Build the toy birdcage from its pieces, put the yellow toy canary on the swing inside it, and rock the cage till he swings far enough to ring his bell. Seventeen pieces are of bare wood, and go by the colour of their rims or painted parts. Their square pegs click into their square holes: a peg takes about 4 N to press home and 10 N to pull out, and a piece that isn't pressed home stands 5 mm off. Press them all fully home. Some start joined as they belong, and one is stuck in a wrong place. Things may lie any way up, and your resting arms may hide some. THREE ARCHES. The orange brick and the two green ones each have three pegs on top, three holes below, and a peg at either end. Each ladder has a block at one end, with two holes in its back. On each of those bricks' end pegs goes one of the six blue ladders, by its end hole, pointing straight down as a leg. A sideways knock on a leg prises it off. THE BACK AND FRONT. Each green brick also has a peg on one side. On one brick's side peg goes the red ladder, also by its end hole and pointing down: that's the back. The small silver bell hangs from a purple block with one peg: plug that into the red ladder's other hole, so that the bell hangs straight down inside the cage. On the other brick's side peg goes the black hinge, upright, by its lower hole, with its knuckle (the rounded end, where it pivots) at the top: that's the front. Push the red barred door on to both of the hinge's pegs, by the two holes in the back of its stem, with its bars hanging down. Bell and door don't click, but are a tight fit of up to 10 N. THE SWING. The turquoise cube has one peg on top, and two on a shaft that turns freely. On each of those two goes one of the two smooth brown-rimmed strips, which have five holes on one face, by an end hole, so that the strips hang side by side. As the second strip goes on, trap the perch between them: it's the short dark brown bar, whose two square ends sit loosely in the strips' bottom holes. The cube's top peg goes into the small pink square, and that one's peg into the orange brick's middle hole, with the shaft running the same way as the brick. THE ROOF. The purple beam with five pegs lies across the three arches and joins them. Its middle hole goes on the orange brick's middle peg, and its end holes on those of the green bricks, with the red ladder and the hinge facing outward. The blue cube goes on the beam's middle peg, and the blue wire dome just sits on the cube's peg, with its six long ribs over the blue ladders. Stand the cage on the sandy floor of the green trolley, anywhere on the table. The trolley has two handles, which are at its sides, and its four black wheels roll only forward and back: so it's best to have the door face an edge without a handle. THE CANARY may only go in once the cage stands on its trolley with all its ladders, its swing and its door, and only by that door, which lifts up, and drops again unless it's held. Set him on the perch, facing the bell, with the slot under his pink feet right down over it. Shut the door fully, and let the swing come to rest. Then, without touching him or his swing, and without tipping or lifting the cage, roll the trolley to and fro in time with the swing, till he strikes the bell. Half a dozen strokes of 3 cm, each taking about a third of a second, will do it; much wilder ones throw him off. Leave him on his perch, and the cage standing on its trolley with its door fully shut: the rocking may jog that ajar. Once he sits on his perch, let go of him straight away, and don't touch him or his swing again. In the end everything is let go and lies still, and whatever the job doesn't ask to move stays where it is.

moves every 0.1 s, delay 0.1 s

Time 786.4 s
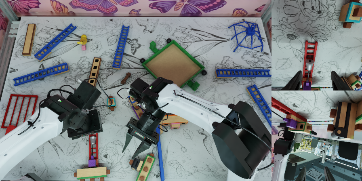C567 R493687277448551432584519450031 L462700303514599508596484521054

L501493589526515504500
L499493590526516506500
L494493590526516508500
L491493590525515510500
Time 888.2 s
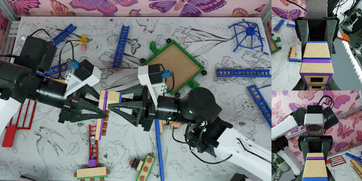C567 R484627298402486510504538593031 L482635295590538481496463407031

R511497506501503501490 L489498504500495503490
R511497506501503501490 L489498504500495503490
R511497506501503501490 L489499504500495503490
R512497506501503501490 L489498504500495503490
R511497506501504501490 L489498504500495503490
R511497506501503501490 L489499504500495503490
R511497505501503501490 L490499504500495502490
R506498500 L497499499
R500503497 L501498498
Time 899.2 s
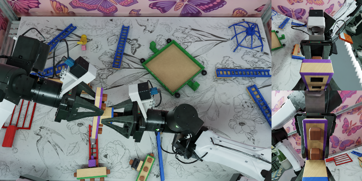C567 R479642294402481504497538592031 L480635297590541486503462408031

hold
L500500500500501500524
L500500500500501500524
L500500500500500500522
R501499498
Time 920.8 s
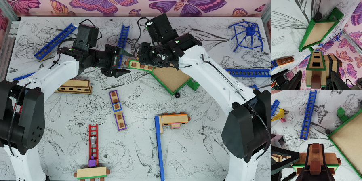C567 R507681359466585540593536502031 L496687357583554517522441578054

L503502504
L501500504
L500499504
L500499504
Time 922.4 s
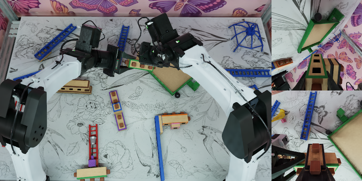C567 R507680359466585540593537502031 L497688358583553518520441578031

L499500500500500500470
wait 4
R500501500500500500525
R500500500500500500525
R500501500500499500522
hold
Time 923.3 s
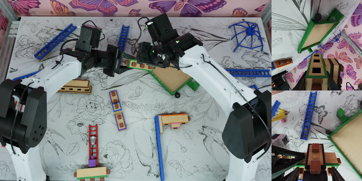C567 R507680359466585540593537502054 L497688358582553519520441578031

hold
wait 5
R502493499
R504487496
R506478493
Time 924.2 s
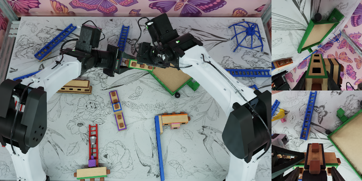C567 R508680359466585540593536502054 L497688358582553519520441578031

R508471491
R519473491499498496500
R530477493498495492500
R546493494495491485500
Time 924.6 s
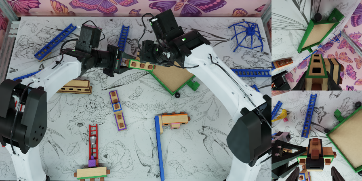C567 R511674357467585540594535503054 L497688358582553518520441578031

R556507493492487481500
R563518489489482478500
R565523485487479477500
R566525481484476478500
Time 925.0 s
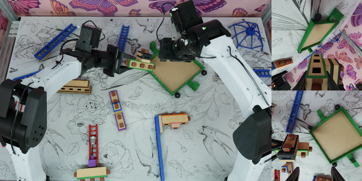C567 R529673356477592533597521511054 L497688358582553518521441578031

R566526478482474479500
R566527477480474481500
R566527476478474483500
R566526476478477486500
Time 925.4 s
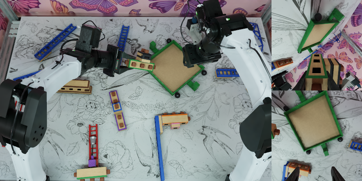C567 R550678352489598517596506529054 L497688358582553518521441578031

R566524477478479489500
R566524478480483491500
R566523481481487493500
R565525485484492494500
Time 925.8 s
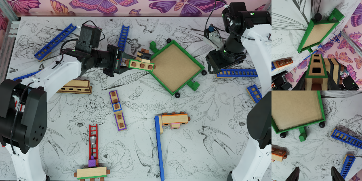C567 R573683348498600501591501542054 L497688358582553518521441578031

R564526488485496494500
R563528490488500494500
R563528491489502495500
R561528489491503495500
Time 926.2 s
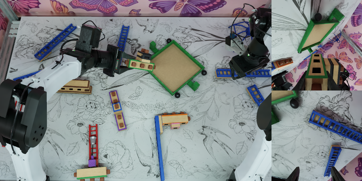C567 R595689345503600492591500542054 L497688358582553518521441578031

R560530489491504495500
R543535489492502496500
R527542488492500498500
R510536490493499500500
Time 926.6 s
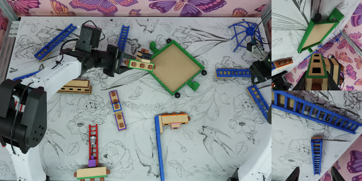C567 R614696342507599489594497535054 L497688358582553518521441578031

R500526494494498501500
R498516497495499501500
R498513496495499501500
R497513493493499502500
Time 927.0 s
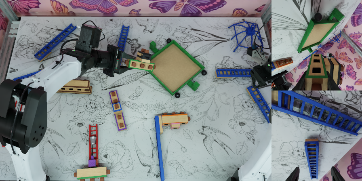C567 R616700342509599489593496536054 L497688358583553518521441578031

R496513492493499502500
R496511492493500502500
R496506493495500501500
R497501495497500501500
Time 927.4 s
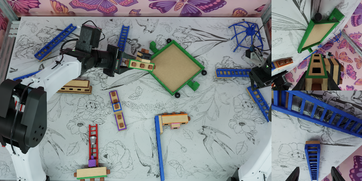C567 R615703341507599486593498537054 L497688358583553518521441578031

R498499497
R499499499
hold
hold
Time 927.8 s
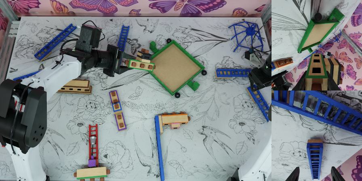C567 R615704340507598483593500537054 L497688358583553518521441578031

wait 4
R501507501
R501514501
R501514500
R501518498
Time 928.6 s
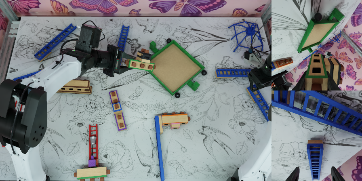C567 R615705340507598484593500537054 L497688358583553518521441578031

R502519499
R503519499
R503515500
R503513499
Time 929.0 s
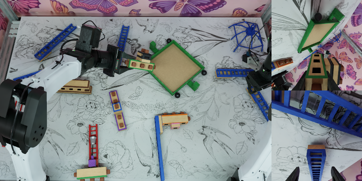C567 R614709339506598483593500537054 L497688358583553518521441578031

R504513499
R504514498
R504514498
R504515497
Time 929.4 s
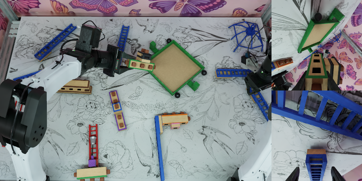C567 R614711339507598484593500537054 L497688358583553518521441578031

R504512497
R504509498
R503507499
R503506499
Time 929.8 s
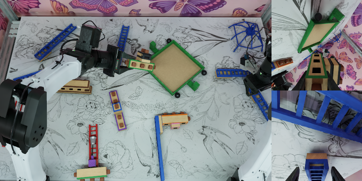C567 R614713339507598484593500537054 L497688358583553518521441578031

R503506498
R503506497
R502505497
R502503498
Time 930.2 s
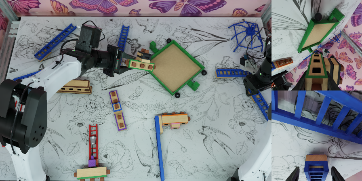C567 R615714339507598484593500537054 L497688358583553518521441578031

R502501500
hold
hold
hold
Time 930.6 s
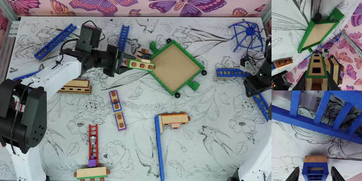C567 R615715339507598484593500537054 L497688358583553518521441578031

hold
R500499500500500500460
R500500500500500500460
R500500500500500500464
R500500500500500500470
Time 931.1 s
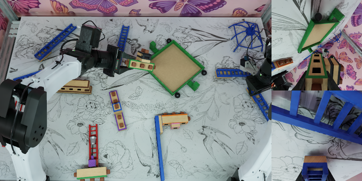C567 R615715339507598484593500537031 L497688358583553518521441578031

R500500500500500500470
R500500500500500500470
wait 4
R500494500 L502487493500501499490
R500489500 L503475486501502499490
R495472502503499501490 L503458477502502498490
R490454505507498502490 L505441469504503497490
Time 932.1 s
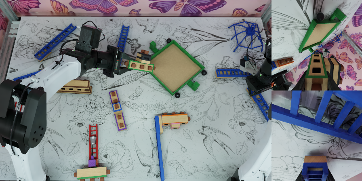C567 R615714338507598483593500537031 L497688356582554517521443579031

R477438511517496504490 L507429464506504495490
R466424516526495506490 L507429461505505495490
R454419517532492508490 L505436458503505495490
R447424516534490510490 L504443457502504496490
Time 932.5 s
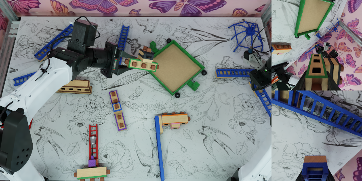C567 R611700340505600497592496539031 L498668347585549517522436574031

R445432512534488512490 L503444456503504496490
R446435510534487512490 L503443456504504496490
R445434508535486513490 L502441458506504495490
R444431507537484513490 L502440460508504494490
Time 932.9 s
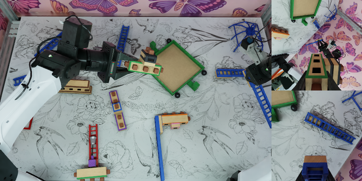C567 R596680341496596526588491547031 L499651334588545516523432569031

R441431505539482514490 L503439466511503493490
R440431503540480514490 L504437472513503493490
R437431503542476515490 L505439481514502493490
R436429504544473515490 L505442487514501493490
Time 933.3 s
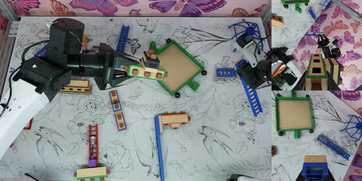C567 R580664339480582554581484556031 L500636324591539515522425562031

R435429503546470515490 L503458493511499494490
R435428502547468515490 L502472495507499496490
R436430498548465514490 L501479499505498497490
R438430495548463513490 L500481500505498497490
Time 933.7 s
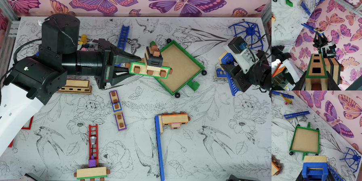C567 R563651339455555570569472567031 L501628322593535516520420557031

R442436490548461511490 L500481500505498498490
R444439484549460510490 L500481500505498498490
R448447472549459507490 L500482500506498498490
R451453463549458505490 L499487500504498498490
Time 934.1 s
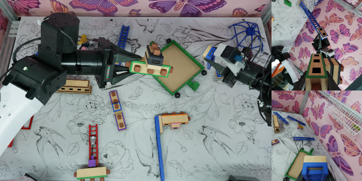C567 R548641338427523565550453573031 L501626322593534517519419556031

R455463453548459503490 L499492501503499499490
R458471446546460501490 L500497502
R460474456536471500490 L501500502
R461472469527481500490 L501502502
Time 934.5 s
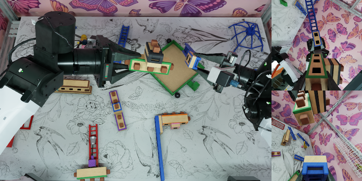C567 R535636329408501538526430566031 L501623322593532519517417554031

R474476481518491500490 L501502502
R487481490512496500490 L501502501
R497482495510499501490 L501502501
R499482497509500501490 L501502501
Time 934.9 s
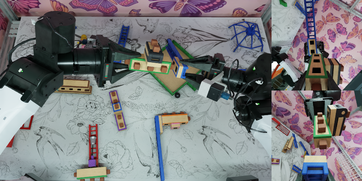C567 R526634323403498526517421559031 L501623322593532519517417553031

R499483497508500501490 L501502501
R499483497507500501490 L501502501
R499485497507500501490 L501502501
R499488497505500501490 L501502501
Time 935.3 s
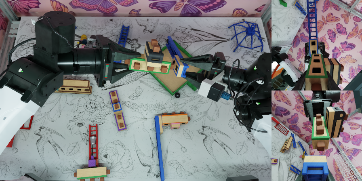C567 R526632323403497526517420557031 L501623322593532519517417553031

R499492497503500501490 L501502501
R499495497
R500497498
hold
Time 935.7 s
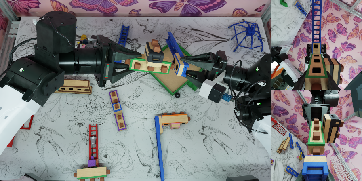C567 R526630323403496525518417553031 L501623322593532519517417554031

hold
hold
hold
R497501501
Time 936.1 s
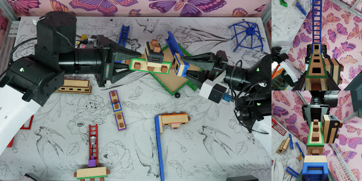C567 R526629322403495525518417553031 L501623322593532519518417553031

R494500501500500500490
R493499501
R496500502
R499501503
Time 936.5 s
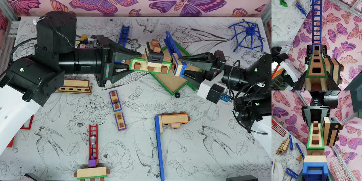C567 R525629322403495525518417553031 L501623322593532519518417553031

R500503503
R500503502
R500503502
R500503502
R500503502
R499503502
R499503501
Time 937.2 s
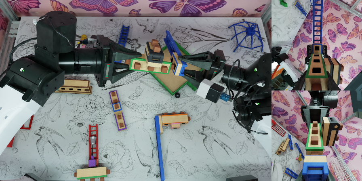C567 R525628322403495525518417553031 L501623322593532519518417553031

R500502501
hold
hold
R499500500
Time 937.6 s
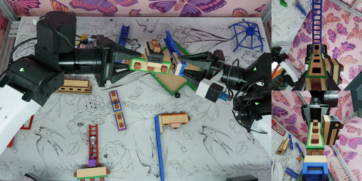C567 R524629323403495526518417553031 L501623322593532519518417553031

R498500500
R498500499
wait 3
R498499500
R497498500
R497498500
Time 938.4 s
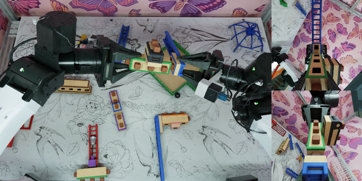C567 R524629323403496525518417553031 L501623322593532519518417553031

R498499500
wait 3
R498499499 L501500499
R497499499 L504501498500501500490
R494497495502497500490 L508502494499503499490
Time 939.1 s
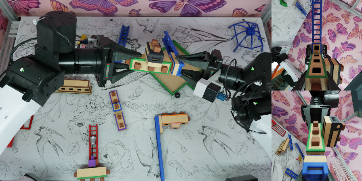C567 R523629323403496525518417553031 L501623322593532519518417553031

R493496492503496500490 L512504491498506499490
R491494490503494500490 L514505488497508498490
R490494487504493500490 L516506486496509498490
R491494489504494500490 L514506487496509498490
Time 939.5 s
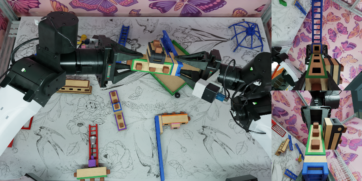C567 R522628323403495525518417553031 L502623322593532519518417553031

R492495488503493500490 L513506486495509499490
R492495488503493500490 L513506486495509499490
R492495488503493501490 L513506485495509498490
R494497491502495500490 L510505489496506499490
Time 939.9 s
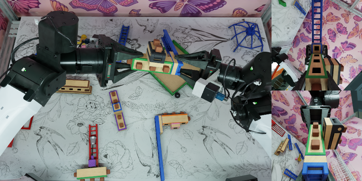C567 R522628323403495526518417552031 L502623322593532519518417553031

R496499495501497500490 L506504493497504499490
R498501498500499500490 L502503497498502500490
R500502500499500500490 L500502499499500500490
R501503502499501500490 L498501501499498500490
R502504503498501500490 L496500503500497501490
R503505504497502500490 L494500505500496501490
R503505504498502500490 L494500505500496501490
R503505504498502500490 L494500504500496501490
R502504502 L497500502500498501490
R500503500499500500490 L500501500499499500490
R500502500 L500501499
R500502500
R500502500
R500502500
R500502500
R500502500
R500502500
R500502500
R500502500
R500502500
R500502500
hold
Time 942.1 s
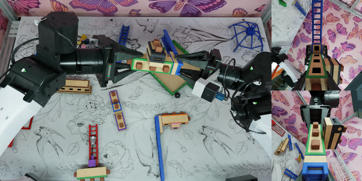C567 R522628323403495526518417553031 L502623322593532520517417553031

hold
hold
L500501500500501500524
L500501500500501500524
L500501500500501500521
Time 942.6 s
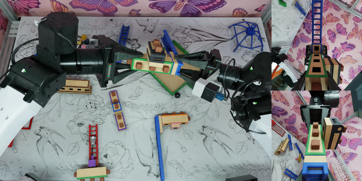C567 R522628323404496526518417553031 L502623322593531520517417553043

L499503499
L499504499
L499504498
L499504498
L499504498
L499504499
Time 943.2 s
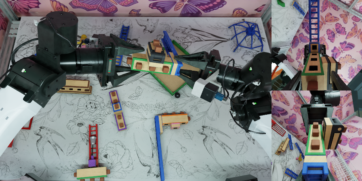C567 R522629323404496526518417553031 L502622322593531520516416553053

L499503499
L500502500
hold
hold
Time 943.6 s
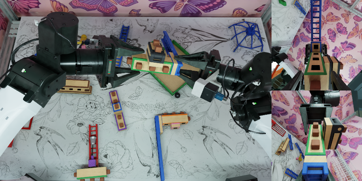C567 R522629323404496526518417553031 L502623321593531519517417553053

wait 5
L494498499
L487496498
L478494499502498503500
L470493500505496505500
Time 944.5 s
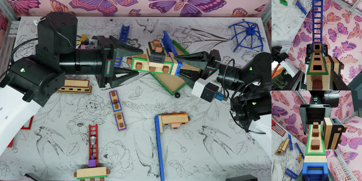C567 R522629323404496526518417553031 L501624322593532518518418554053

L458491502512493512500
L447491503518491517500
L435496502522490526500
L427504499522490533500
